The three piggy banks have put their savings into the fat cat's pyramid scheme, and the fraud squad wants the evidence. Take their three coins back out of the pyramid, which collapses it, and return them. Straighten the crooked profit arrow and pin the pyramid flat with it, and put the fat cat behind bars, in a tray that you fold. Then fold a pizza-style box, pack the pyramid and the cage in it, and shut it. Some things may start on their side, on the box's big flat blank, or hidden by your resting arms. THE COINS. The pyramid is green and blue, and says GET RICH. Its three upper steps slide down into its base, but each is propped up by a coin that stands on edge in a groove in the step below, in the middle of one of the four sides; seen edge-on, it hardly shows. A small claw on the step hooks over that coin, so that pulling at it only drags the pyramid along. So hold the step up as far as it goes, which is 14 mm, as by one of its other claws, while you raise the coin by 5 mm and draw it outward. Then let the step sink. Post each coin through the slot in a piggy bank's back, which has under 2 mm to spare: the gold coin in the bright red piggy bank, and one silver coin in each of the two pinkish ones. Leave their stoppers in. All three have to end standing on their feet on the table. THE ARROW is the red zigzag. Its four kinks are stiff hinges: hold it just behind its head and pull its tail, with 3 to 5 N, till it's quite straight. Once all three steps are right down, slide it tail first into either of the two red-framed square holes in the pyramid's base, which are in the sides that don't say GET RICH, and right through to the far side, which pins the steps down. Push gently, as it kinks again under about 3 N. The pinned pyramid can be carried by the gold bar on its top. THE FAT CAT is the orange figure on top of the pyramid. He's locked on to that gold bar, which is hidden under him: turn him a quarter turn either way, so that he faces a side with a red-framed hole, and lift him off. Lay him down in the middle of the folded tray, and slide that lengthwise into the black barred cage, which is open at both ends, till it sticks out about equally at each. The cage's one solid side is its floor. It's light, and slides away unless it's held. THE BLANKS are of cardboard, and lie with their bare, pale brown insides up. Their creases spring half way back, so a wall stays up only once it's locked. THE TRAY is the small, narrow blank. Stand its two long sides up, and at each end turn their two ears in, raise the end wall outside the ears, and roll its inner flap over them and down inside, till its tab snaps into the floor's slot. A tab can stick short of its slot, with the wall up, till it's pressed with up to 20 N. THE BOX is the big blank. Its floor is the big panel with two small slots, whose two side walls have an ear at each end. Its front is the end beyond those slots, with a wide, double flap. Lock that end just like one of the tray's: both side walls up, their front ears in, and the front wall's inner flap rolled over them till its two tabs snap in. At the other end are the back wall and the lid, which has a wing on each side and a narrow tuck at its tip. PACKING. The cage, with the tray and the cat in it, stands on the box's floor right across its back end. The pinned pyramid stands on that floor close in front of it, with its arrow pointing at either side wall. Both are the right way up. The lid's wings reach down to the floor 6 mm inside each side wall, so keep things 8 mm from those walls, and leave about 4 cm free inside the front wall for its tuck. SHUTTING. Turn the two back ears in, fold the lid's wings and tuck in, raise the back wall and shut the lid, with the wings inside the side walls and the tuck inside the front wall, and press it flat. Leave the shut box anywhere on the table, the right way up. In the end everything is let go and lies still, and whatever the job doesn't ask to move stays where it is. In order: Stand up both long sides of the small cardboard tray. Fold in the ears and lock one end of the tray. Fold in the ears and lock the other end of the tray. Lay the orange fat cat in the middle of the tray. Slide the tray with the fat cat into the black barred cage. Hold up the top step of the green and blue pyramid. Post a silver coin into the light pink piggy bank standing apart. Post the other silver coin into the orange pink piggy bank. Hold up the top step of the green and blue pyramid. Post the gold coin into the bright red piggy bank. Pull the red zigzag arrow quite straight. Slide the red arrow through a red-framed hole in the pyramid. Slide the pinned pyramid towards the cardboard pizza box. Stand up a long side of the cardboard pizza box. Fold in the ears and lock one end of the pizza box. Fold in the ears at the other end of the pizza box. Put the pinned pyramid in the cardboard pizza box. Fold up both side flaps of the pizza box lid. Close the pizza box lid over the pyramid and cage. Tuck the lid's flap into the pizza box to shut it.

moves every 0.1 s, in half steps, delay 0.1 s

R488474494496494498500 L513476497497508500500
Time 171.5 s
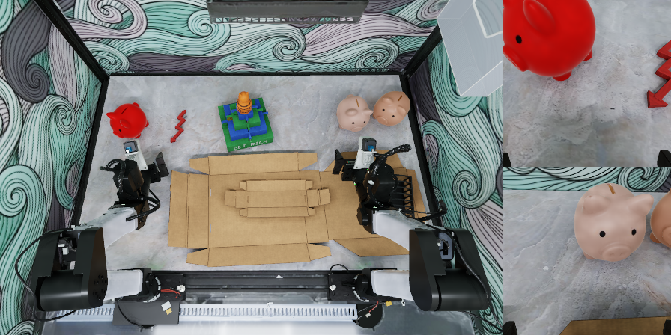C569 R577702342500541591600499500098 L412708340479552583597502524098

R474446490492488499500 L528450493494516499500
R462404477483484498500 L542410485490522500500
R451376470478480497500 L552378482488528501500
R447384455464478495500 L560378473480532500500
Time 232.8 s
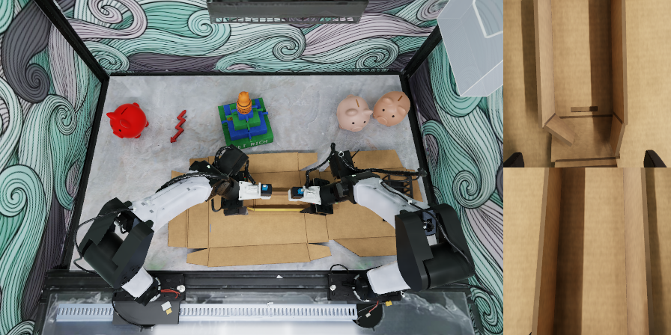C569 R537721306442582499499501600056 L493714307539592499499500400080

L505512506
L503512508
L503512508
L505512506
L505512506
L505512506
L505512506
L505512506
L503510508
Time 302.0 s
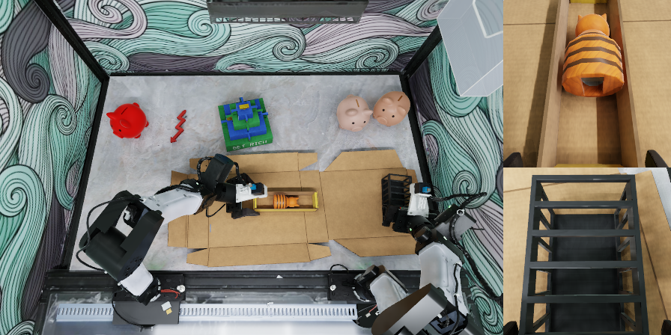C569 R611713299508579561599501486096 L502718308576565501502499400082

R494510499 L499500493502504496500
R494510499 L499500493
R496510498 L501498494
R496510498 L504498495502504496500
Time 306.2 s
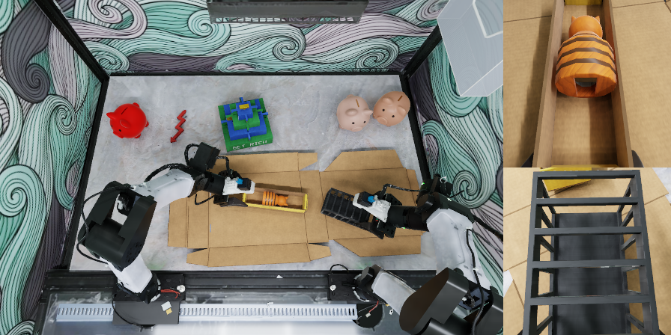C569 R576706294446581523538500592069 L495716311577563490488499401055

R484538489502492509490 L522494498
R486532495503496508490 L532494498
R490520500503496508490 L533496497
R490512500503498508490 L534496499
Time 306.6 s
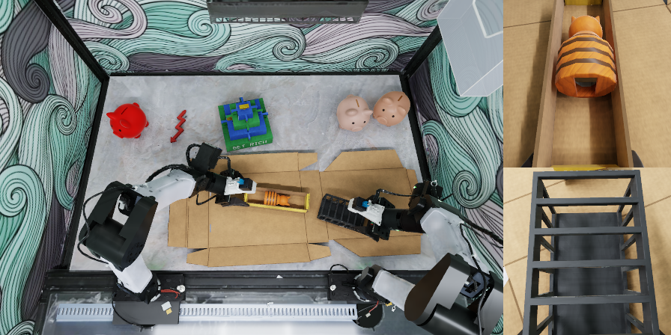C569 R575713293445581521536500593069 L497716310578562489487500401055

R489502499502498509490 L526494505
R488498494501498507490 L520492510
R489498493499498506490 L514492512
R491498492499498506490 L510492513
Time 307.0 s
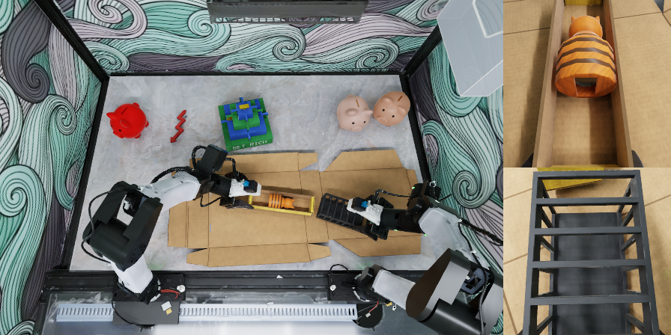C569 R575714294445580523536499593069 L499716309578562489486499401055

R491498492499498506490 L510494513
R491498492496498505490 L510494513
R490498490496498505490 L509494511
R490496490496498505490 L509494511
R490498490496498505490 L509494511
R491496492496498505490 L509494511
R491498489496498505490 L509494511
R491496489496498505490 L509494511
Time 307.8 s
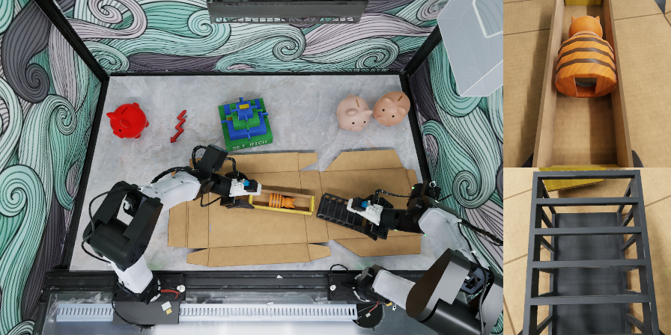C569 R575714294444580523536499593069 L500716310578561489487499401055

R490496490496498505490 L507494509
R491496492496498505490 L504498505
R491498489496498505490
R491498489496498505490
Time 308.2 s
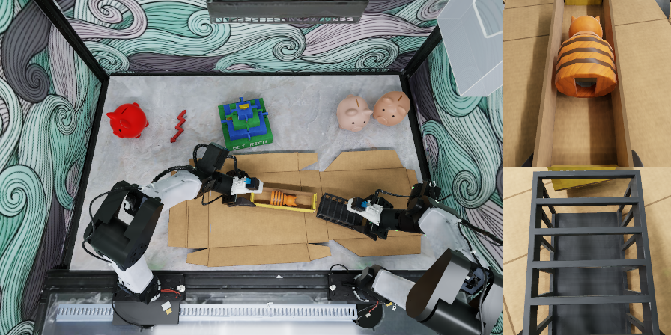C569 R575714294444580523536499593069 L501715311578561490488499401055

R491496489496498505490
R491496489496498505490
R491496492496498505490
R491498489496498505490
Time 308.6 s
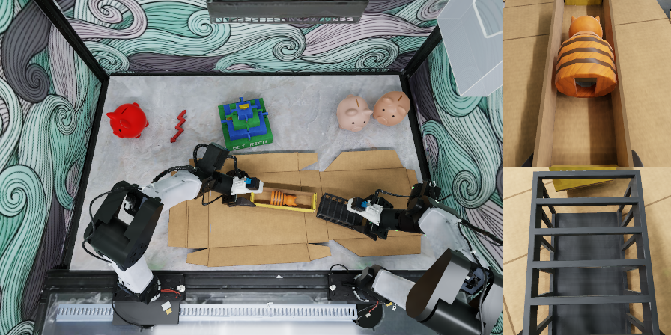C569 R575714294444580523536499593069 L501715311578561490488499401055

R491496489496498505490
R490496490496498505490
R491498489496498505490
R491498489496498505490
R491498489496498505490
R491498489496498505490
R491498489496498505490
R490496490496498505490 L504502499
R493498491496498505490 L510502500
R493498491496498505490 L514504499
R493498491496498505490 L518502501
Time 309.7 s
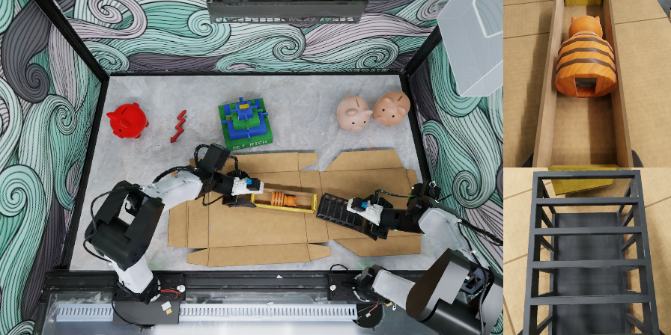C569 R575714294444580523536498593069 L502716310578562489488498401055

R493496491496500505490 L519500505
R493496491496500505490 L521498507
R494496495495498504490 L517496509
R494496502495498504490 L515494509
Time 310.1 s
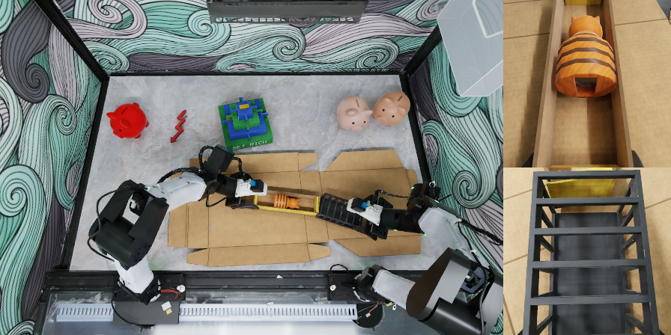C569 R575714294444580523535498594069 L504717309577563488488497401055

R495496506495498504490 L515494509504500499500
R499494511497496502490 L513494510
R501494514498494501490 L515494509
R502494516498490501490 L514496505504498502500
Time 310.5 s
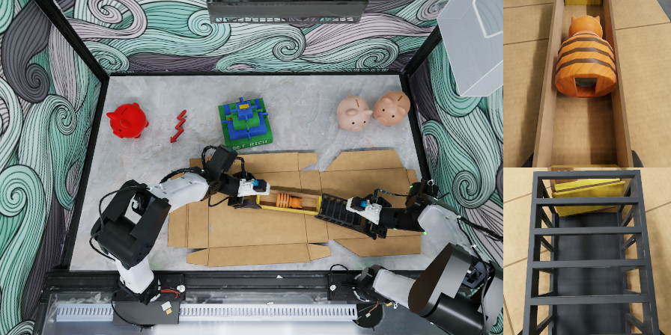C569 R574714294442579520534501594069 L506717309577563489487498401055

R504494518500486500490 L515498503
R504494515500484500490 L516498505502498503500
R503494513502484499490 L516496505
R503494510502484499490 L516496505504500502500
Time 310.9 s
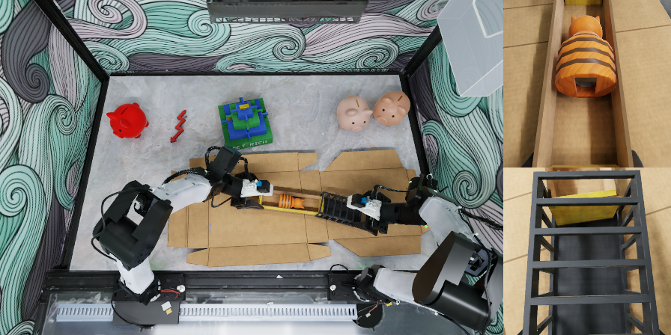C569 R575714297441579516528501596069 L508717309576564489487498401055

R503494510500484500490 L515498503
R503494510500484500490 L515498503502500503500
R503494510500484500490 L515500503
R502494509499484498490 L517500502
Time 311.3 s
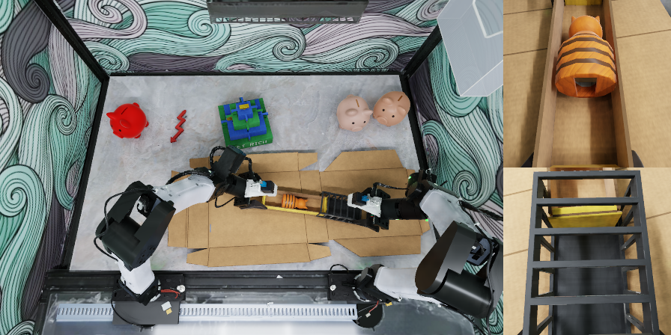C569 R575714298439578513521501598069 L510716309575565489487499401055

R502494506499486498490 L516502501
R501494504499490498490 L517502502
R501494502 L518502504
R500494500 L518502504
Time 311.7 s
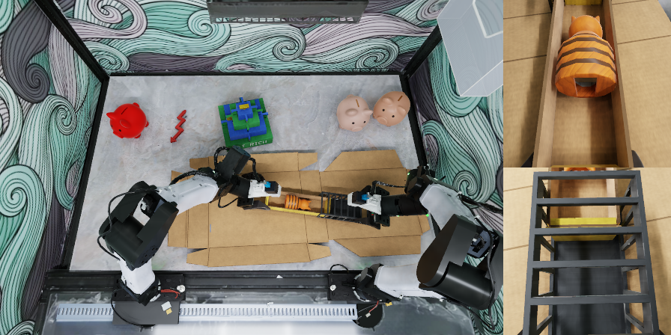C569 R575714299439579510516500599069 L513717308575565489487498401055

R501494502 L516502505
R501494502 L519502505
R501494502 L519502505
R501494502 L519502505
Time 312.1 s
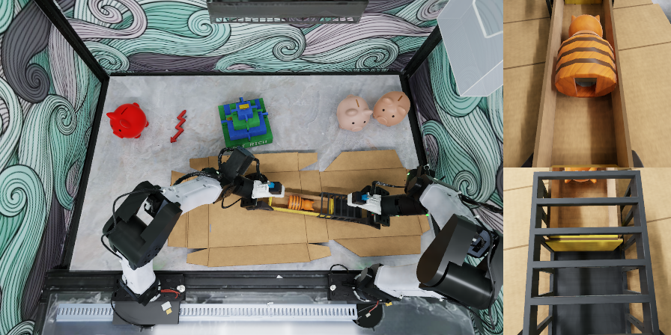C569 R575714299439579509516500599069 L515717308575565488486498401055

R501494502 L519500505
R500494500 L516500505
R497494500 L519500505
R496496498 L518502504
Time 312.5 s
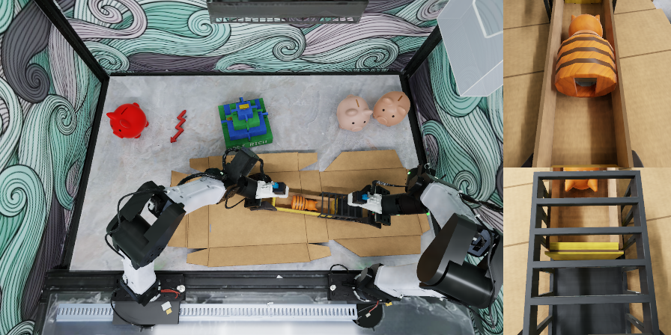C569 R576714299440580509515500599069 L518717308575565489487498401055

R496496498 L518502504
R496496498 L518500504
R496496498 L519500505
R497496500 L519500505
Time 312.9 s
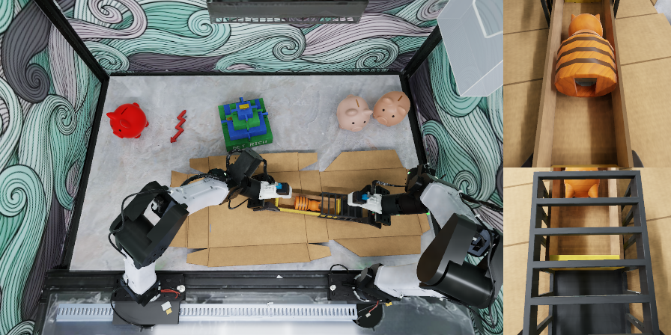C569 R576714299440580509515500599069 L520717307575566489487498401055

R497496500 L519500505
R497496500 L519500505
R497496500 L518500504
R497496500 L519500505503498498500
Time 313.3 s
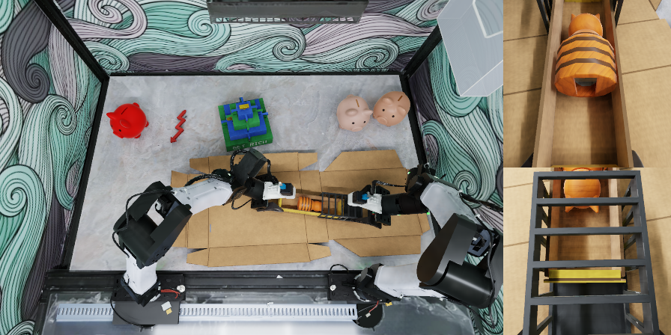C569 R576714299440580508515501599069 L523717307575566488487498401055

R497496500 L519500505
R497496500 L519500505
R496496501 L521498507
R497496502 L522498506
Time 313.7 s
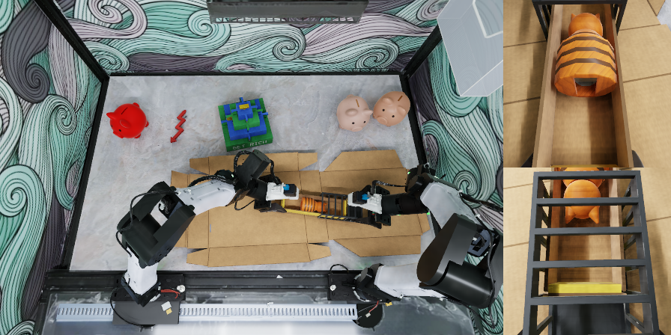C569 R576714299440580508515501599069 L525717306575565488487498401055

R497498502 L521498507
L521498507
L521498507
L521498507
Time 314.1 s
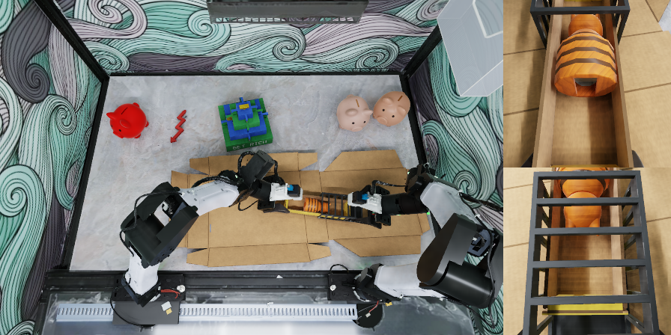C569 R576714299440580508514501599069 L528717306575565488487498401055

L521498507
L521498507
L519498505
L519500505
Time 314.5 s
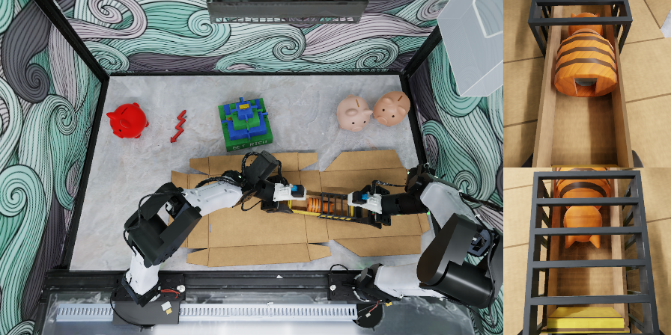C569 R575714299440579508514501599069 L530717306575565488487498401055

L521500507
L521500507
L519500505
L519500505
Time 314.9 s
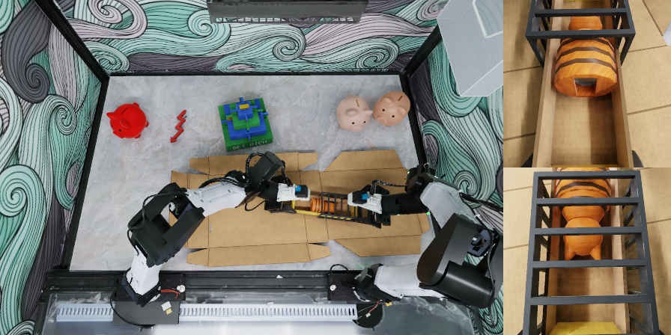C569 R575714299439579508514501599069 L533717305575565488487498401055

L519502505
L521502504
L521502504
L518502504
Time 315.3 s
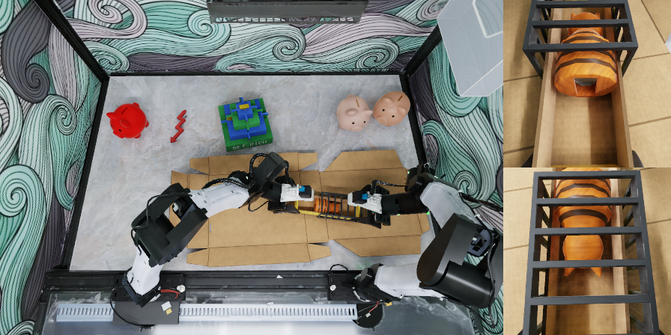C569 R575714299439579508515501599069 L535717305575565489487498401055

L518502504
L518502504
L518502504
L521502504
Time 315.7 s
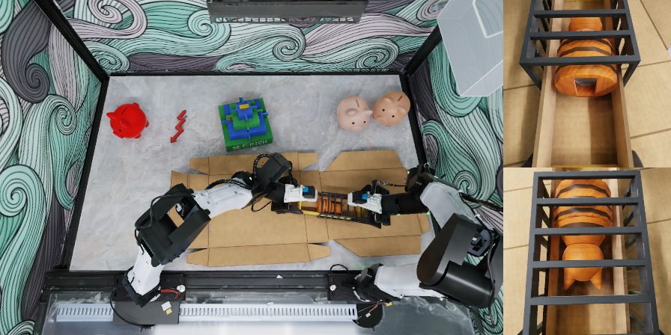C569 R575714299439579508515501599069 L538717305575565489487498401055

L521502504
L518502504
L518502504
L518502504
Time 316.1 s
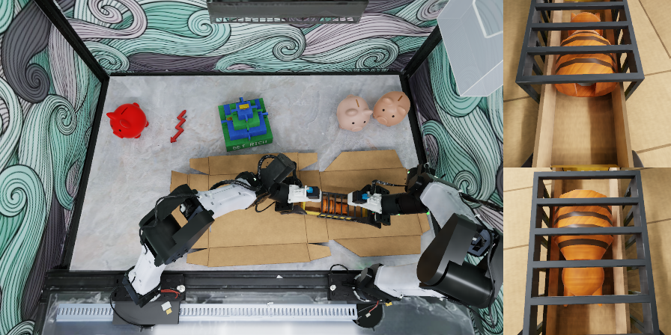C569 R575714299439579508515501599069 L540717304575565489487499401055

L518502504
L518502504
L518502504
L515502503
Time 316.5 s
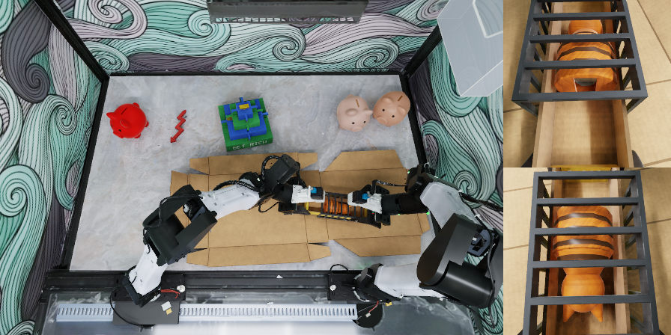C569 R575714299439579509515501599069 L543717304575565489486499401055

L517504502
L518504504
L518502504
L511502504
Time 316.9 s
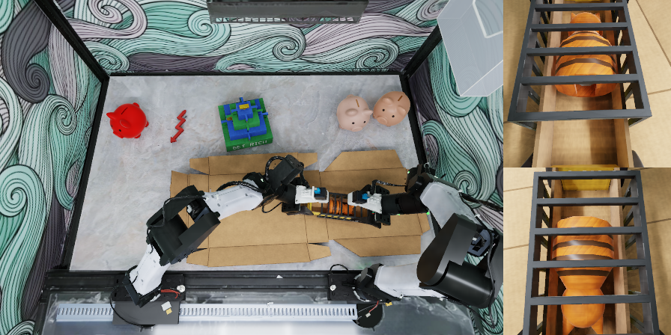C569 R575714299439579509515501599069 L546717304575565489486499401055

L506502505
L502504506
L502502506
L502502506
L502504506
L502502506
L502504506
L502502506
L502502506
L502502506
L502502506
L502502506
L502502506
L502502506
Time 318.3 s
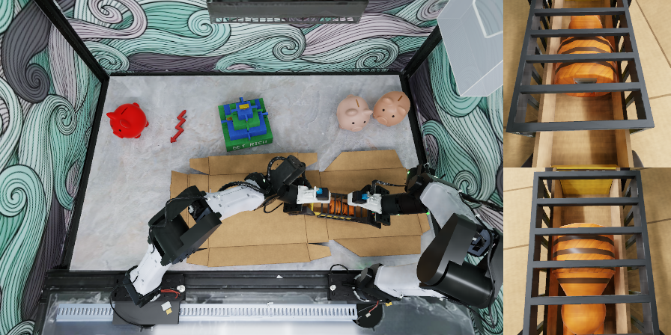C569 R575714299439579508515501599069 L546717304575565489487499401055

L501502504
L501502504
hold
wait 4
L500502503499498498514
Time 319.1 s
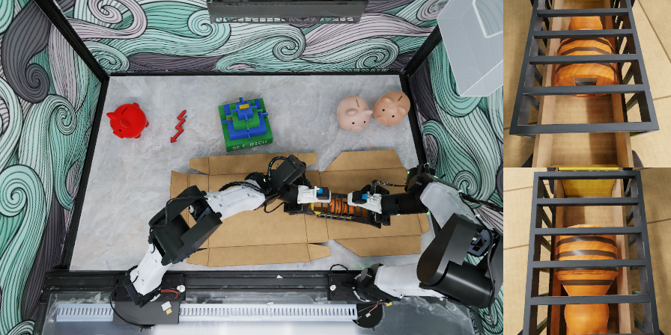C569 R575714299439579508515501599069 L546717304575565490487499401055

L498502501500498500510
L498502501500498500506
hold
hold
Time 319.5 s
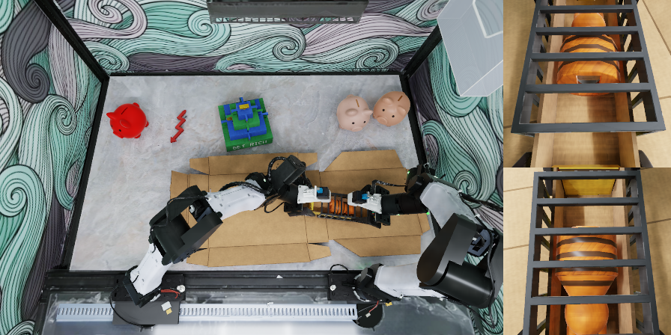C569 R575714299439579508515501599069 L546717305575566491488499401065

hold
hold
L500498497500502497515
L500498497500502497515
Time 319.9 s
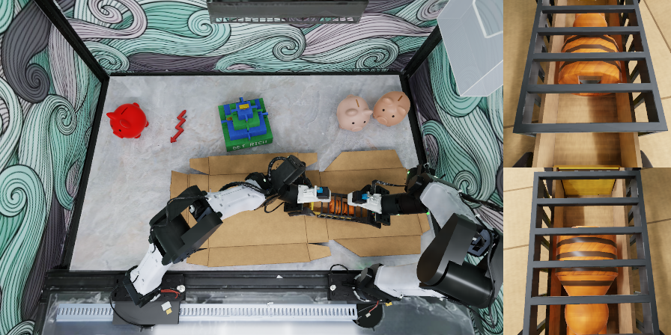C569 R575714299439579508515501599069 L547717305575565491488499401071

L499500496499502498509
L496500495
L496502495
L496502495
L471478492497504500500
L443454489496508498500
R501476502504500499490 L409428490496508498500
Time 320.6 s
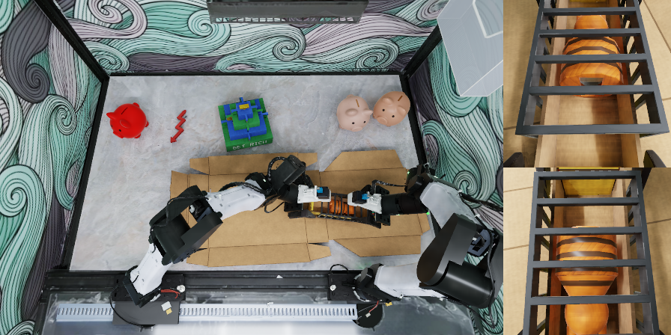C569 R575714299439579508515501599069 L545719304574566490488498401079

R502452503 L388392499498508494500
R491434502503510500490 L376388510503506490500
R480426503502518503490 L369408508504508492500
R458450505504536505490 L360442500500508497500
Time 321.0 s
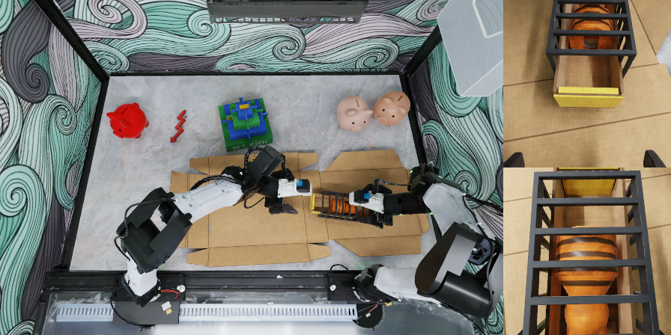C569 R574707299440579511517499599069 L527704308576564492490499400079

R442474507502552506490 L355464493497510500500
R434498506499566506490 L353466493497510500500
R438502521501576502490 L354460492499512498500
R441496535504584502490 L356454491500512497500
